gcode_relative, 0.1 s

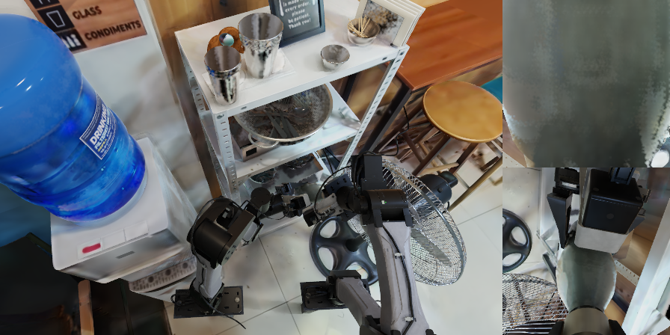R 226 -164 -255, 48 19 -86, 74 44 51, 30. L 291 -132 -380, 33 -94 -7, -83 -25 -50, 61. Camera -83 47 458, 50 0 -87, -5 -100 -2

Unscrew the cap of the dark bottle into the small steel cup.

T1 G91 G1 X-2.0 Y-0.8 Z2.1 A0.0 B0.0 C0.0 S0.0
T2 G91 G1 X0.0 Y0.0 Z0.0 A0.0 B0.0 C0.0 S20.8
